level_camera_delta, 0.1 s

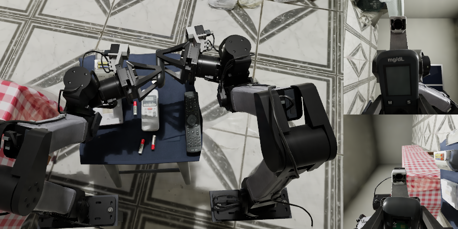R -31 631 387, -98 1 20, 0 100 -2, 48. L -45 628 342, 94 1 34, 1 -100 0, 44. Camera 814, -1 93 36, 100 1 0

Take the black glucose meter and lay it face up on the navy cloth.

R500499501500500500539 L500502499498500500481
